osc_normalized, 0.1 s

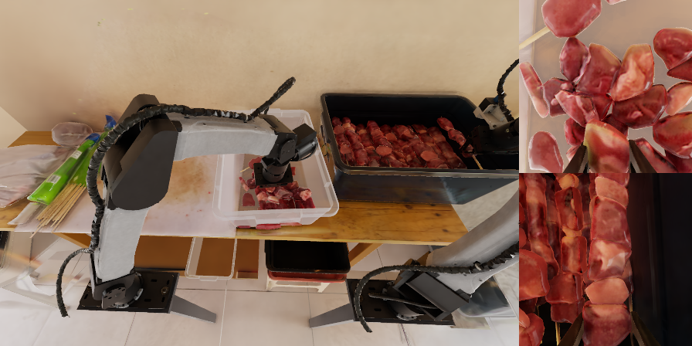R 356 -586 147, 43 -12 -89, -9 -99 9, 38. L 293 -19 55, 29 8 -95, 16 -99 -3, 33. Camera -75 -7 562, 62 3 -78, 4 -100 -1

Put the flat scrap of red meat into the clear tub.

[0.008, -0.006, 0.011, -0.014, -0.003, 0.011, 1.00, 0.002, 0.000, 0.004, 0.000, 0.000, 0.000, 1.00]
